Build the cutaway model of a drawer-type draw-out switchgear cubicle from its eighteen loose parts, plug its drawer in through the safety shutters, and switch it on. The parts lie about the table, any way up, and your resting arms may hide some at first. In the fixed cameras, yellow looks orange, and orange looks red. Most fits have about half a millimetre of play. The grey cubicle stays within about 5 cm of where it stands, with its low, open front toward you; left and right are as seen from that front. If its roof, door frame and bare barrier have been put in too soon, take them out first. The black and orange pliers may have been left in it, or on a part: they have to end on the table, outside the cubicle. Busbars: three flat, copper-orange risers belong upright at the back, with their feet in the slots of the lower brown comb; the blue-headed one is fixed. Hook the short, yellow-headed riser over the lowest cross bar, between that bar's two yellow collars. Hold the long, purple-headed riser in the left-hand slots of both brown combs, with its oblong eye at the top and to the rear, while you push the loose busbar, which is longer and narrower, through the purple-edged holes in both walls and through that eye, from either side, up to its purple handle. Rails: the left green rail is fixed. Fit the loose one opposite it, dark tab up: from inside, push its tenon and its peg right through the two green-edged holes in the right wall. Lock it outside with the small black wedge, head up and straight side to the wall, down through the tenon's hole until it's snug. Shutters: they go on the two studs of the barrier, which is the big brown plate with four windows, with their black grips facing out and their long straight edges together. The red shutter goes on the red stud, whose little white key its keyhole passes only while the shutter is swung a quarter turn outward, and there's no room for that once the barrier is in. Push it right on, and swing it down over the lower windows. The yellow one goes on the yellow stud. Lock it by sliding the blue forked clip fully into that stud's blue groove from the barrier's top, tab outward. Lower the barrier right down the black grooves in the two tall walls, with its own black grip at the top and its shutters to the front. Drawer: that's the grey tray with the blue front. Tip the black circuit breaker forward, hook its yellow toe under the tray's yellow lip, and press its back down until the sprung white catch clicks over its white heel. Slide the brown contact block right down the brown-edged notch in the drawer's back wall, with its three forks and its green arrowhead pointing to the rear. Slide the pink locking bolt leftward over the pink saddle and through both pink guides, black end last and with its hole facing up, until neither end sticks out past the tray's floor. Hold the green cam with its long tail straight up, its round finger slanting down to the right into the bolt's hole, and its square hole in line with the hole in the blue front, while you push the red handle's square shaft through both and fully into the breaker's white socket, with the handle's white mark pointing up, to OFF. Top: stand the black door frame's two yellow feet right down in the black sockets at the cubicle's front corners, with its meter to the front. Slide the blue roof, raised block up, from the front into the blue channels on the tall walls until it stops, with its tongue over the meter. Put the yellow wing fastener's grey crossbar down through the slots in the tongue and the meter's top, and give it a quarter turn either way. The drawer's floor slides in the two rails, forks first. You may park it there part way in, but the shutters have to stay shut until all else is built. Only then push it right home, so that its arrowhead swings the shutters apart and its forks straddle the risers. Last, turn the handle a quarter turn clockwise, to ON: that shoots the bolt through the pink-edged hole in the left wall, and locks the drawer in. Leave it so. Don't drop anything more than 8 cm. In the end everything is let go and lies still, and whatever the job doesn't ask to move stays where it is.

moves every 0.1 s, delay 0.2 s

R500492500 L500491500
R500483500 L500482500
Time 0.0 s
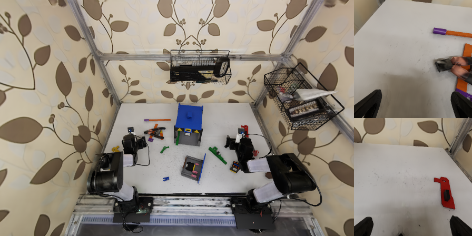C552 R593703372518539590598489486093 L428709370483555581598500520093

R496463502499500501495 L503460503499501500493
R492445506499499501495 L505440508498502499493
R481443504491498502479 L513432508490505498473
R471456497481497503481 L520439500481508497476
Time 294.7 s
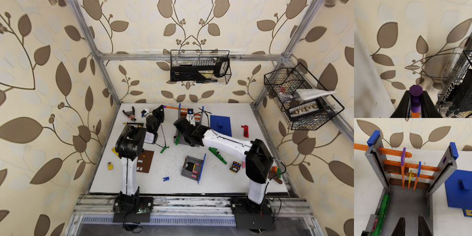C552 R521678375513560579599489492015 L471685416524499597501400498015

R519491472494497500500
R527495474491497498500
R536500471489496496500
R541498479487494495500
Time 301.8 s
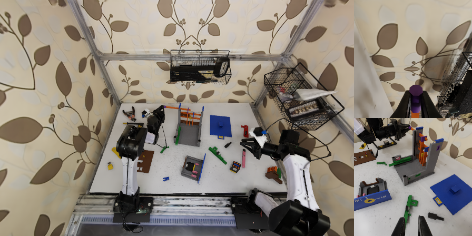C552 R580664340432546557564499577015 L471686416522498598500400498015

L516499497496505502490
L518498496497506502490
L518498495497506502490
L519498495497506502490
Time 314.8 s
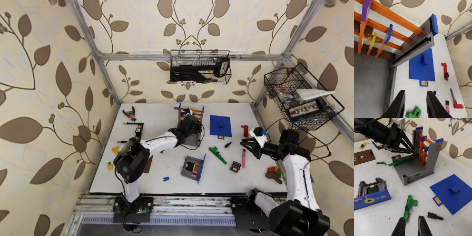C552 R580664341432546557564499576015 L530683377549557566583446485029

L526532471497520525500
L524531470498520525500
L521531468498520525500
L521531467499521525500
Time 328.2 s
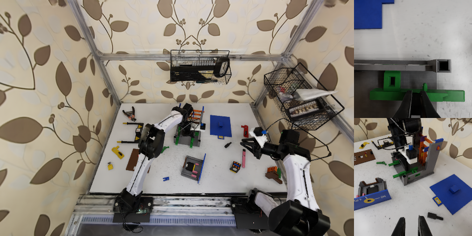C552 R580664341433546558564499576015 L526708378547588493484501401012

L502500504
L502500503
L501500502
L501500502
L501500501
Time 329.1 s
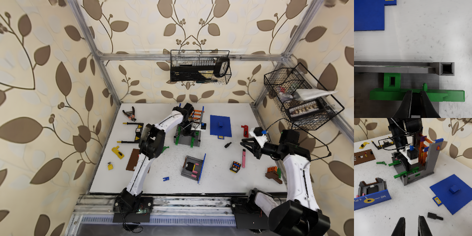C552 R580664341433546558564499576015 L527708378547588495484502401012

L507500499
L505500499
L503500499
hold
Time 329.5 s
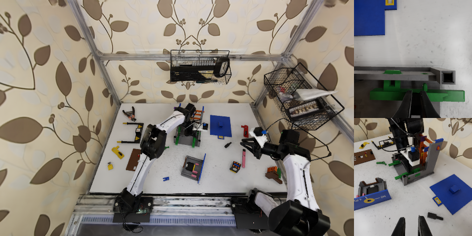C552 R580664341433546558564499576015 L530708378547588495484503401012

L501500500
L501500500
hold
L501500500
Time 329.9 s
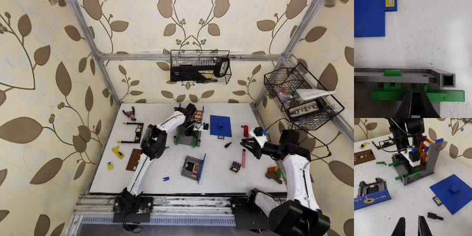C552 R580664341433546558564499576015 L530708378547588495484503401012

L501500500
hold
L501500499
L501500500
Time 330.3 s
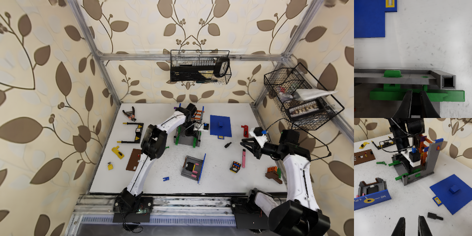C552 R580664341433546558564499576015 L531708378547588495484503401012

hold
L502500499
hold
L502500500
hold
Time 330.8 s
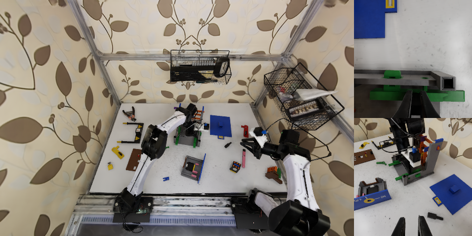C552 R580664341433546558564499576015 L531708378547588495484503401012

L502500499
L504500499
L507500499
L508500499
L506500499
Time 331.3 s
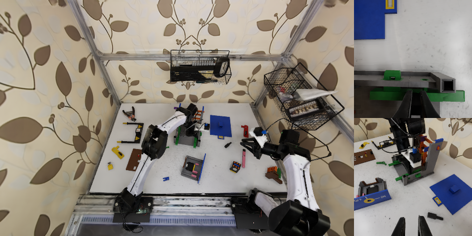C552 R580664341433546558564499576015 L532708378547588495484503401012

L503500499
L504498499500501499490
L507497498500502497490
L507497498500502497490
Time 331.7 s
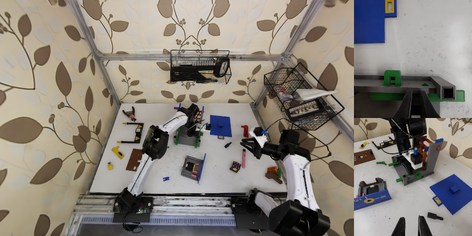C552 R580664341433546558564499576015 L534708377547588495484503401012

L510496497500502496490
L512495496500503495490
L513494496500503495490
L515493495500504494490
L518492494500504493490
L518492494501504492490
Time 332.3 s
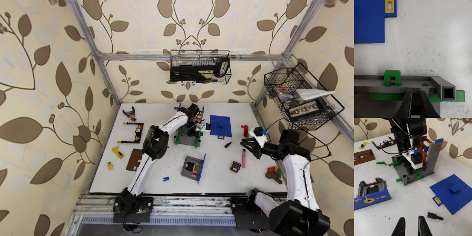C552 R580664341433546558564499576015 L534708377546588495484503401012

L520490493501505491490
L523489492501506490490
L523489492501506490490
L523489492501505490490
L523489492501505490490
L523489492501505490490
L523489492501506490490
L523489492501506490490
L500500500500500500490
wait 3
L501499499500501500514
L501499499500501500511
L501500499500501500509
hold
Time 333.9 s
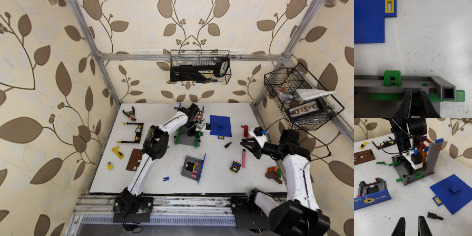C552 R580664341433546558564499576015 L534708377547588495483503401022

L495502502
L495502502
L496502501
L497502500
L494498501499500500500
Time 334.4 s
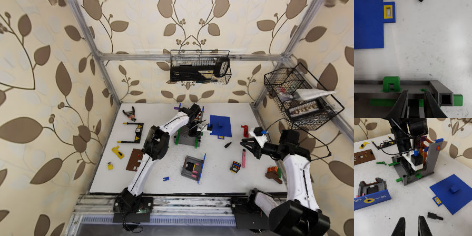C552 R580664341433546558564499576015 L536707377547588495482504402022

L492493504500500499500
L489487505
L489481505501500498500
L490479501500500499500
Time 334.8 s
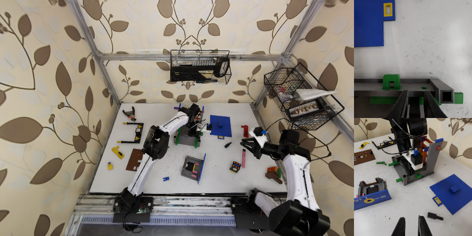C552 R580664341433546558564499576015 L534707378547588494482503402022

L492478497500500500500
L495480496
L497483496
L498484497
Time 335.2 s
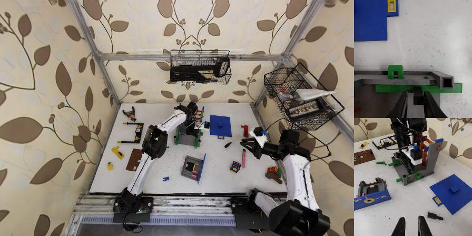C552 R580664341433546558564499576015 L531706378546588493483501401022

L499483499
L499483499
L499483499
L500484500
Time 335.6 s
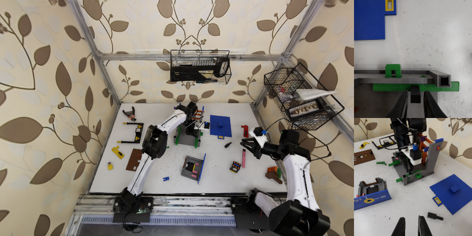C552 R580664341433546558564499576015 L531706378546589492483500401022

L500485500
L500491500
L500497500
L499503499
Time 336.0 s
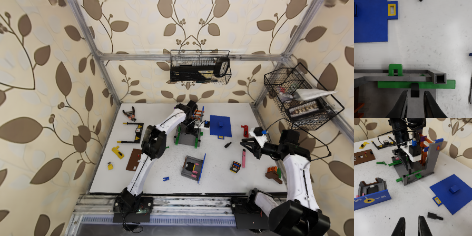C552 R580664341433546558564499576015 L531701378548588495483503402022

L499504499
L500504500
L500504500
L500504500
L500504500
L500504500
L500504500
L500504500
L500504500
L500503500
L500503500
L500503500
L500503500
L500503500
R498496497498501500500 L497499501499498500500
R496493494495502500500 L494495502499497499500
R494487487492504500500 L484484504499494497500
R493481482490505500500 L475473506499490494500
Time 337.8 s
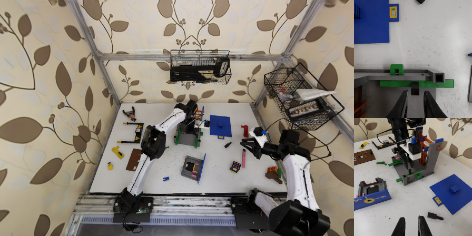C552 R580664340433547557565500576015 L531700378548588495483504402022

R492482481490505500500 L475466507501490493500
R487480468485507501500 L471447509504487489500
R483477455479510501500 L469438509506486487500
R483478449478511501505 L467441503505485487500
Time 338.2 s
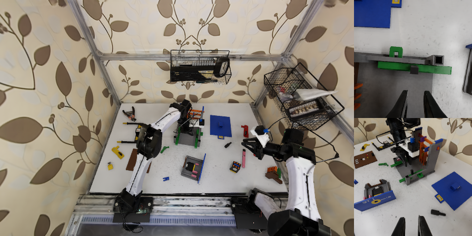C552 R579658336436551557568505573015 L521698379550587496493500400022

R485483449477512502505 L467446502505486487500
R488495454476512503500 L472454500504488488500
R492504466475511504500 L474459496504488488500
R496509476475510503500 L473461494504488488500
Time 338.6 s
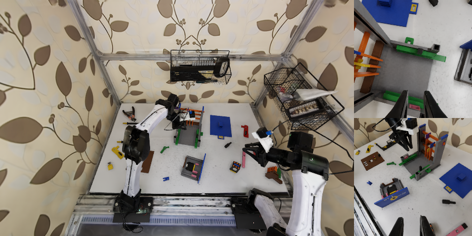C552 R573649322441559555575514565019 L508683380558582507508503400022

R498510484478509503500 L472461492504488489500
R500511490479509502500 L471459492506488488500
R501512495479509502500 L471461489506488488500
R502511498480509501500 L471465486506488488500
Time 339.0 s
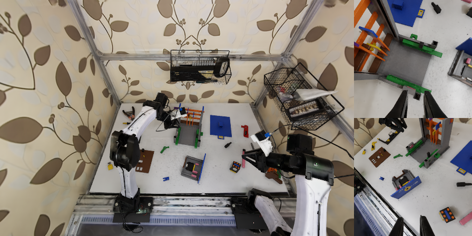C552 R571651316442567546578530555019 L497675377563576516521503402022

R502511500481510500500 L472466484506488488500
R502510500482510499500 L472468482507488488500
R502510500483510499500 L473470481507489488500
R503510502484511498500 L473474478508488488500
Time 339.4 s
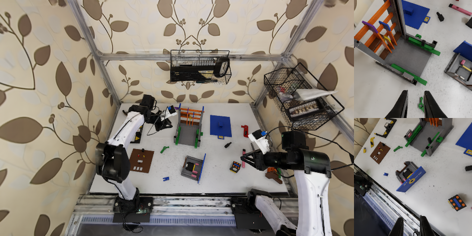C552 R571654316443574537580540545019 L486669371566571525533502406022

R503510502483511498500 L474476476508488488500
R503510502484510497500 L476480474508488488500
R503510502484511497505 L477482473509488488500
R502510501484512496505 L478486472509488487500
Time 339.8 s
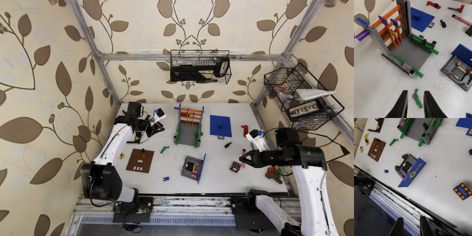C552 R571658316446580527584547529019 L474664361568562538548502412022

R502509501486512495500 L480489473508489488500
R501509502486512494500 L477493476508492490500
R502509503486513493500 L474496478507494493500
R502509504487513493500 L473501478506496495500
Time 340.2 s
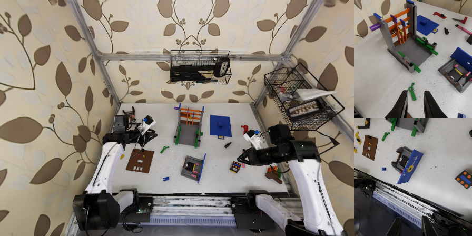C552 R571662316450585518587548514024 L465664351568553551560501420022

R502510505487515492500 L473500476506498496500
R502511505487516491500 L472498473506500496500
R502508506491514492500 L480496477505502496500
R502508507491516490505 L495496483504505497500
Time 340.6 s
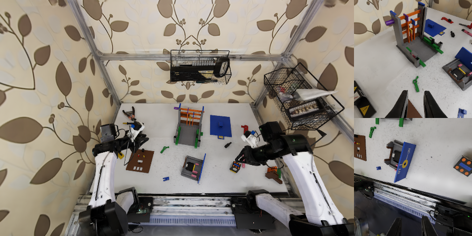C552 R570666317457590507590543496024 L453665346564548560568501426022

R501510508491518488505 L506494490504506498500
R499512509490520486500 L507491494505505499500
R499513510490522484500 L505491497504503500500
R498512511493524483500 L504492498504502500500
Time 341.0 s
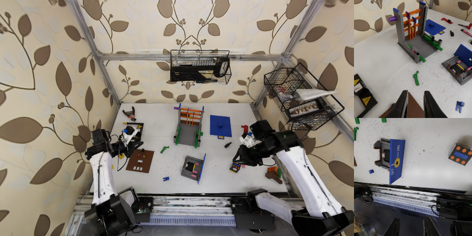C552 R569670317467594500592533480028 L450666342566546559566499425022

R498512512495525482500 L503492499504502500500
R497511512498526482500 L502492499503502500500
R497511512500527482500 L502493499
R495510513504528482505 L501496499
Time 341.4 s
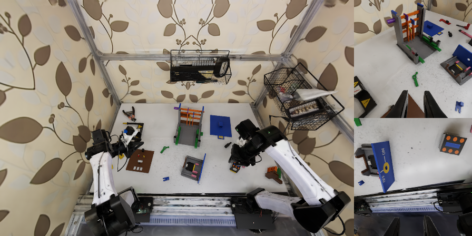C552 R566675318482598494591515461028 L450665342567545558565501424022

R495509513506528481505
R493508514510528482505
R492508515512528482500
R495511527513524486500
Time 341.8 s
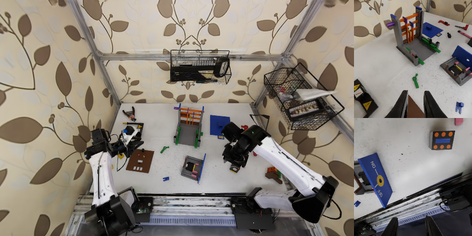C552 R562679319498600496582500443033 L451663341568544558565502424022

R499514539513520489500
R502513541512515491500
R507513545510510494500
R511513546508506495500
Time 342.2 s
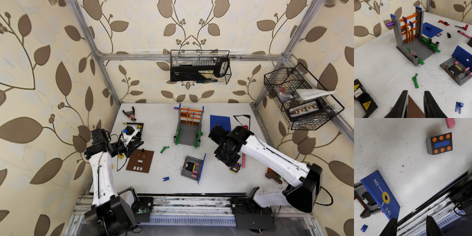C552 R559684325508600503570496429034 L451663341568544558565502424022

R514515549507503496500
R510510536506499496500
R512510535505497496500
R516511537505497496500
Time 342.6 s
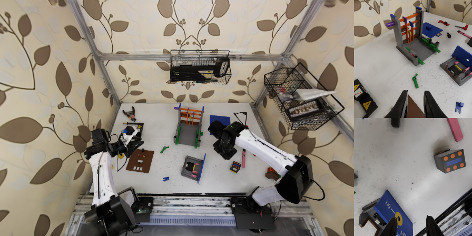C552 R562690337510599504564497423034 L451663341568544558565502424022

R521516542504498496500
R516512533504497496500
R517512532504496496500
R520512533504496496500
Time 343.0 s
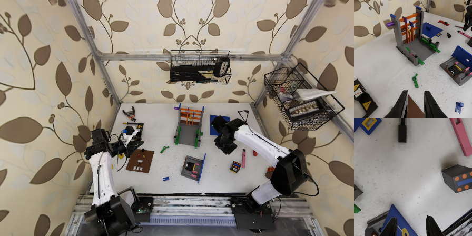C552 R566695346510599505563498422034 L451663341568544558565502424022

R526517537503497495500
R521513529503497495500
R520513527504496496500
R520512526504496496500
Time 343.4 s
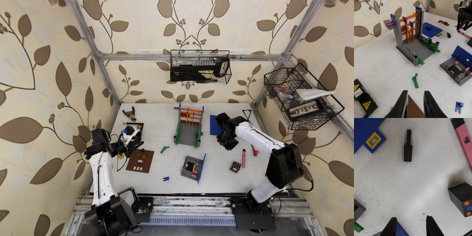C552 R572700354510599505563497422034 L451663341568544558565502424022

R523515525503497495500
R523517521501498495500
R517513516501497495500
R512513511501497495500
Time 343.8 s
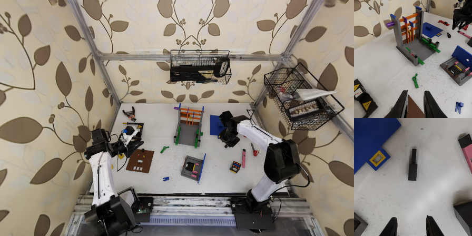C552 R577703360510599507564499423034 L451663341568544558565502424022

R509513508501498496500
R509515505501498496500
R509516502500499495500
R509516501499499495500
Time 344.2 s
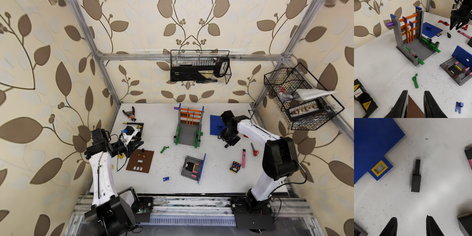C552 R578706363510599509565501424034 L451663341568544558565502424022

R508515502499499495500
R509515502500499495500
R509512501500499495500
R509509500499500495500
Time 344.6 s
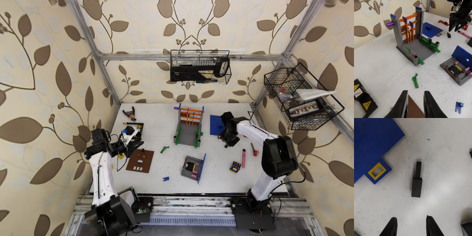C552 R578709364510599509565501424034 L451663341568544558565502424022

R508507501499500495500
R508506500499500495500
R508505500500500496500
R508504500500500496500
